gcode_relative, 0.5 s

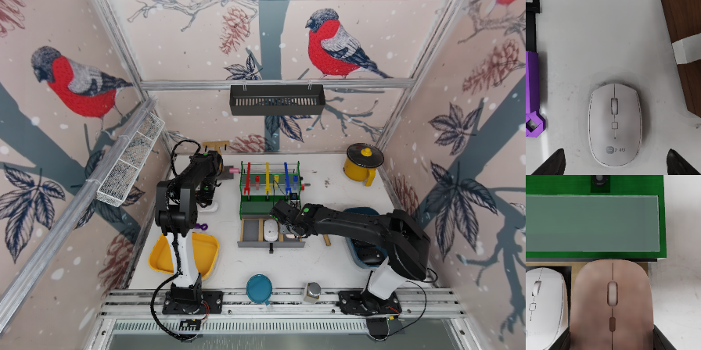R 253 -53 86, 50 -1 -87, -1 -100 0, 56. L 389 318 75, 0 30 -95, 100 -2 0, 79. Camera -150 55 848, 66 1 -75, 0 -100 -1

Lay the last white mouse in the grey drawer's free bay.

T1 G91 G1 X0.9 Y1.2 Z-26.3 A-0.1 B1.4 C0.5 S45.0
T2 G91 G1 X-1.1 Y0.2 Z-1.2 A0.0 B0.2 C0.0 S79.8
